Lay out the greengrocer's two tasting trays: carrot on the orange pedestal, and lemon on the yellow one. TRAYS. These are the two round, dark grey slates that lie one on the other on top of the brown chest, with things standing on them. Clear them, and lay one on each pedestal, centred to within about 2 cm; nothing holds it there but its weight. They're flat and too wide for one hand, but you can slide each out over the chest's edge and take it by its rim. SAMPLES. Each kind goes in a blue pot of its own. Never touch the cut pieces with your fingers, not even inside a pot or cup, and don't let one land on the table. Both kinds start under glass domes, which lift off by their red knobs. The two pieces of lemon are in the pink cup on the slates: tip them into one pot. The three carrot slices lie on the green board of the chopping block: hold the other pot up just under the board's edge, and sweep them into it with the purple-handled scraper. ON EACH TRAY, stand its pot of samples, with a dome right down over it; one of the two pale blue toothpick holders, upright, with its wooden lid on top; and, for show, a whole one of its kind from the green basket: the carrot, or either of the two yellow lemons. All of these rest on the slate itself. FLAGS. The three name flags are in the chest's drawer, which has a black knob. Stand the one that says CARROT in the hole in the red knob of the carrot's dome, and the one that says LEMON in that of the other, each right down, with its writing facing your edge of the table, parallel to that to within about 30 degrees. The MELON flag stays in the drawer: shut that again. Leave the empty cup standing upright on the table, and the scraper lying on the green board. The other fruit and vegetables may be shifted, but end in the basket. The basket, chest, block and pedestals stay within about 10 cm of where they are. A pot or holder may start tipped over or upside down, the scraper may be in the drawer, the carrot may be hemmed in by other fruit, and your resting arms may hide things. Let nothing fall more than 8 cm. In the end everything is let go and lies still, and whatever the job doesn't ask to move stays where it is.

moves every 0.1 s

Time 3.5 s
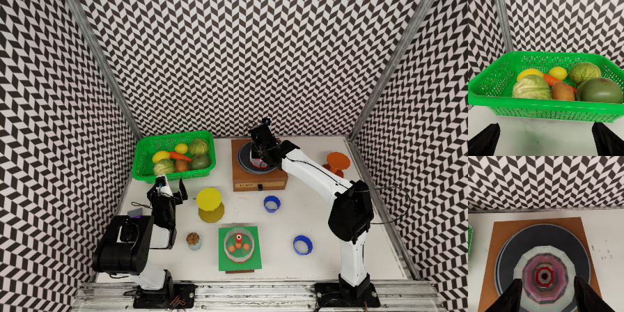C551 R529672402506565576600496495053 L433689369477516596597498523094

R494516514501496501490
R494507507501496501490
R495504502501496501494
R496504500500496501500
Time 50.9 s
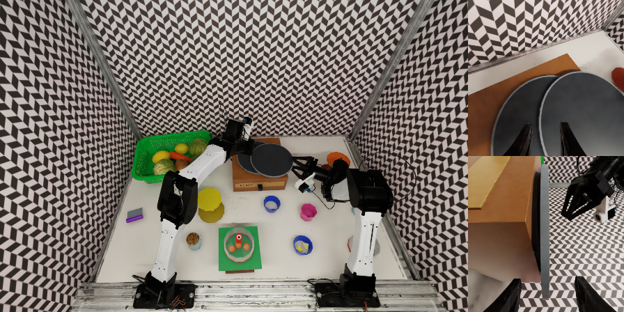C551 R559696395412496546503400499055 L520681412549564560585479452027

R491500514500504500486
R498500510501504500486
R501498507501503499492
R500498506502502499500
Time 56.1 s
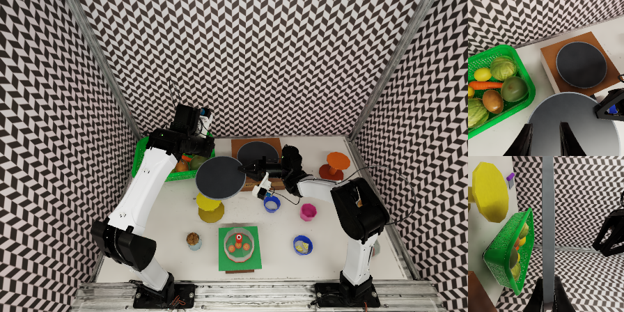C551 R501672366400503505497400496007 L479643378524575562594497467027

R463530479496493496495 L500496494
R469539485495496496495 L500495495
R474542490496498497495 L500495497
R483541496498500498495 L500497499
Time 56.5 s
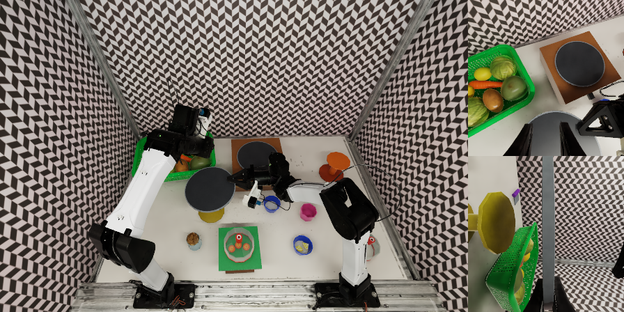C551 R492679359400505499495400498007 L479642376524574562594497467027

R489541498
R494539499498501498495
R496539499497500498495
R497536498497500498495
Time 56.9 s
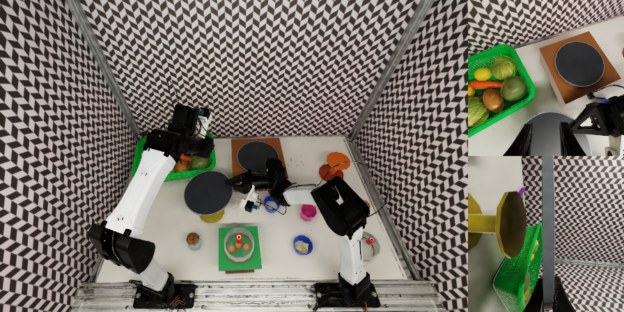C551 R491685360400505500495400497007 L479642376524574562594497467027

R497535498497500498495
R497529497497499498495
R497525497497499498495
R497521497497499498495
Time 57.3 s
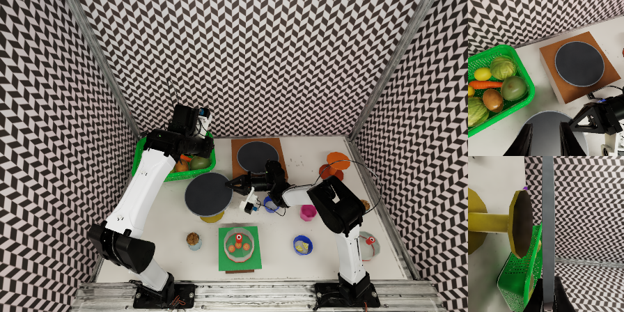C551 R490688360400505500495400497007 L479642376524574562594497467027

R497521497496499498495
R498522497496499498495
R498522496496499497495
R498520497496499497495
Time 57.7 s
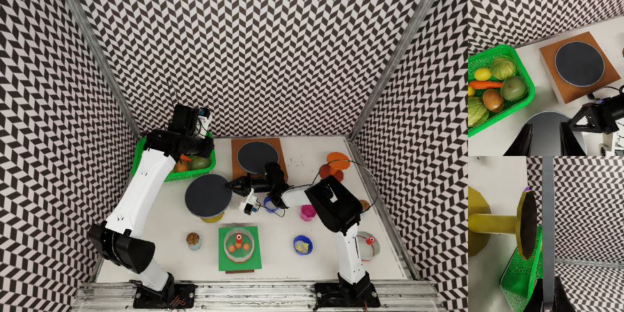C551 R490691360400506500494400498007 L479642376524574562594497467027

R499512497497499498495
R500505499
R500502500
hold
hold
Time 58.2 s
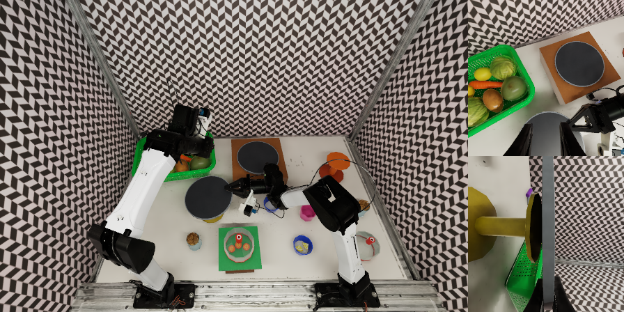C551 R490693359400507500493400499007 L479642376524574562594497467027

hold
hold
hold
hold
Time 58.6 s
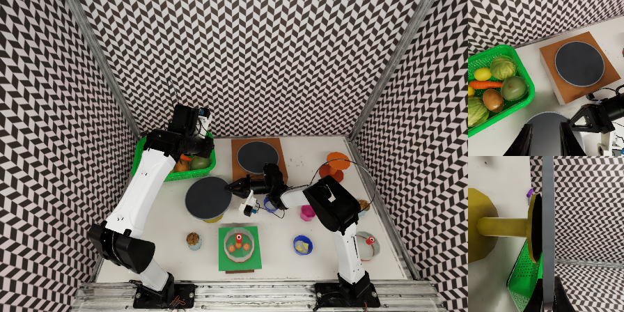C551 R490693359400507500493400500007 L479641376524574562594497467027

hold
hold
R500499500500500500540 L507512510500499499500
R500499500500500501540 L513524519501499497500
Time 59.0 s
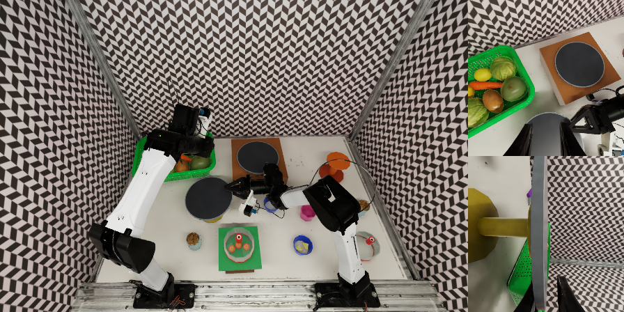C551 R490693359400507500493400500031 L479642377525574563594497467027

R500499500500500501540 L520540531502497495500
R500499500500500500514 L525553539502496493500
R500501500500500500507 L530554545503495492500
L532549548506495490500
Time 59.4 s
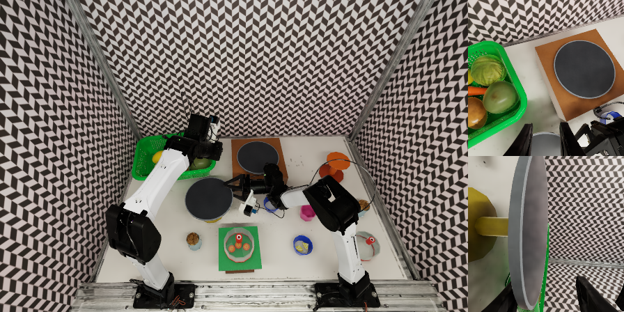C551 R490693359400507500493400499057 L486660388526574561595493468027

L531544549507494489500
L531542548508494489500
R515500500 L530542548508493489500
R530498500 L530543546508493489500
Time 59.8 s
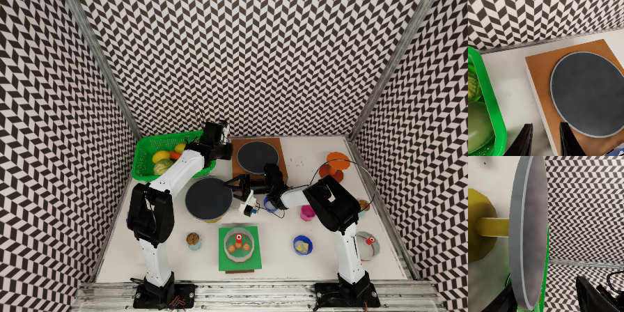C551 R491694359400507499493400500057 L495676402530570565595486472027

R548494497 L527541542507493490500
R562483498 L524538539506494491500
R569479494504501502500 L515520527505495493500
R571486490505502502500 L508502518506496495500
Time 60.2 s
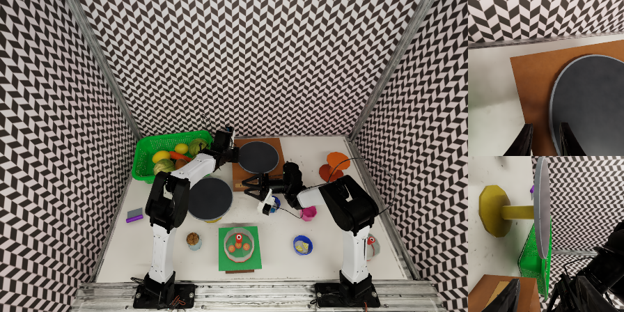C551 R511693360400507504493400503057 L501692411531568566595481475027

R575498489504505502500 L504486511506497496500
R576502491504508503500 L503483508506497496500
R576497499506511504500 L502487506505497497500
R574491506508513504500 L501491503503498498500
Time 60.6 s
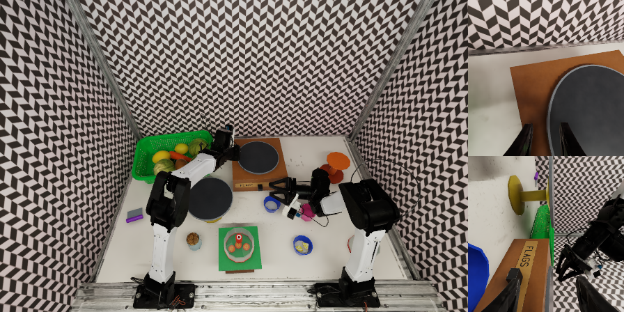C551 R537697361402506517495400506057 L502690413532564570595479476027

R569487517508515504500 L500493502502498499500
R565488525507516504500 L499495500
R558494535505516504500 L499496500
R553504543502516504500 L500496499
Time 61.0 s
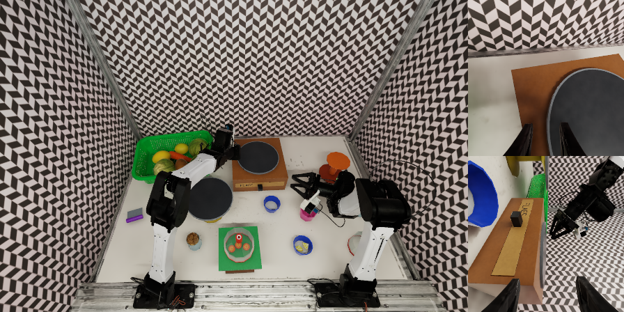C551 R558695372407501536499400500057 L502689413531563571595479477027

R546508549502515504500 L500497499
R541509550502515504500 L500497499
R526505533502511503500 L500497499
R515500518501507502500 L499497499
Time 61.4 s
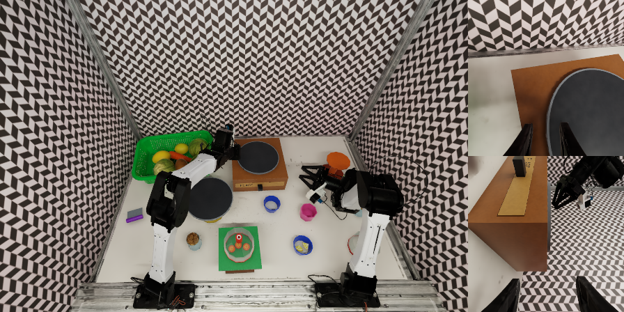C551 R570699385411497546502400499057 L502689413531563571595479477027

R506496506500504501500 L499497499
R504496504500504500500 L499498499
R503497504500503500500 L499498499
R503497504500503500500
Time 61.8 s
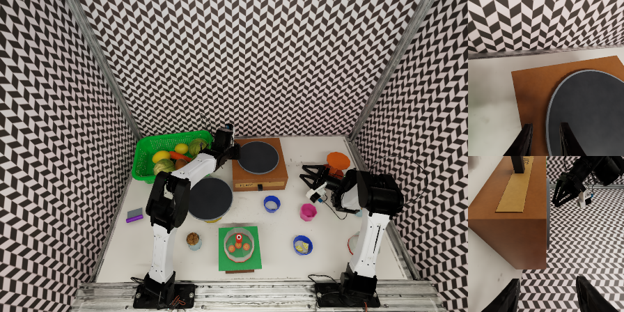C551 R570699386412497547503400498057 L502688413531563571595479477027

R503497503
R502497503 L500503499
R502497502 L500503499
R501497501 L500503499
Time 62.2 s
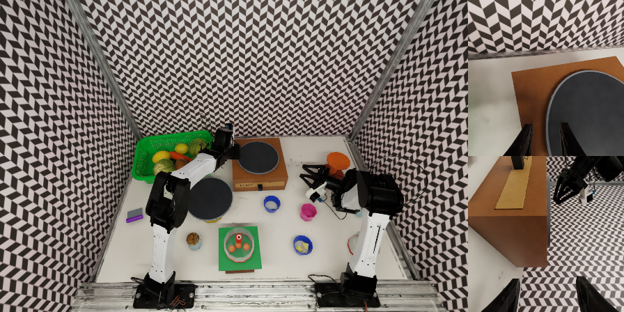C551 R570699386413497549503400499057 L502688413531563571595479477027

R501496500 L500503499
R501496500 L500503499
R500497500 L499502500
L500502500
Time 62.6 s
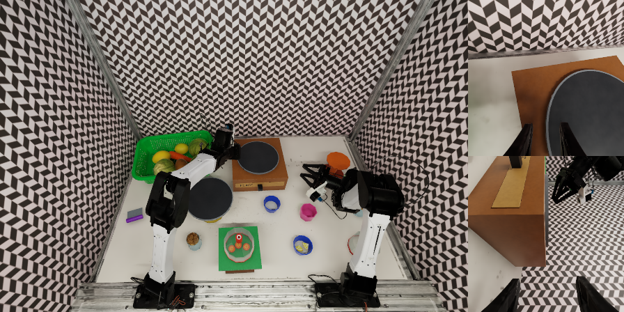C551 R571698386413497549503400499057 L502688413531563571595479477027

hold
hold
L502511498
L504522497
L503528495498500501500
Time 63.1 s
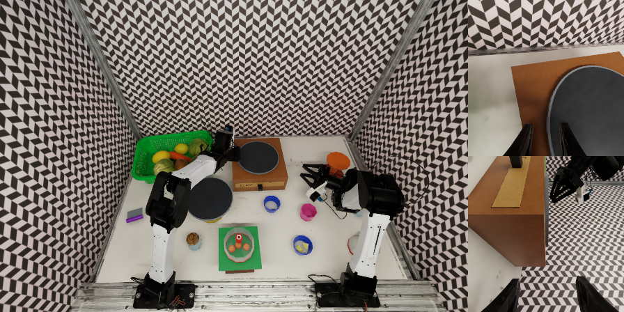C551 R571698386413497549503400498057 L502691412531564570595479477027

L502528494496500502500
L501521497497500502500
L500519499497500502500
L501518499497500501500
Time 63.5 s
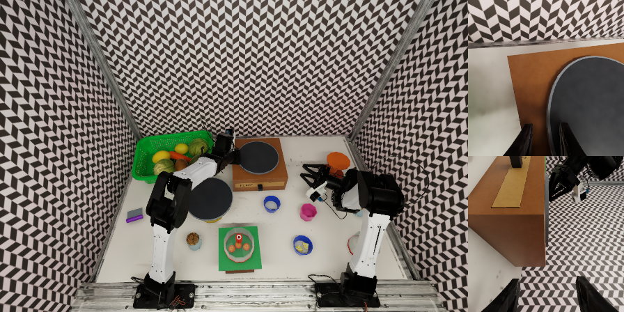C551 R571698386413497549503400498057 L502694410531565569595479476027

L503516500
L512516497
L520516495
L527516494
